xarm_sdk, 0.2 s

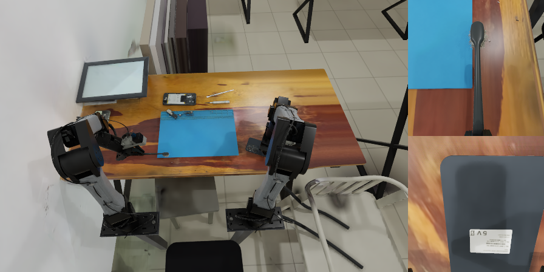R 300 -333 36, 5 -5 -100, -92 39 -7, 91. L 267 206 64, -1 -70 -71, -100 1 0, 9. Camera -168 -43 890, 52 -1 -85, -4 -100 -1
right.set_servo_cartesian([299.9, -333.0, 36.4, -175.9, -1.5, -113.2])
right.set_gripper_position(842)
left.set_servo_cartesian([266.5, 205.5, 63.6, 179.7, -44.7, -90.5])
left.set_gripper_position(80)

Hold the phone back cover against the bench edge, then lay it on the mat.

right.set_servo_cartesian([295.3, -331.2, 21.8, -178.8, -1.5, -113.6])
right.set_gripper_position(850)
left.set_servo_cartesian([266.6, 205.5, 63.6, 179.7, -44.7, -90.5])
left.set_gripper_position(17)
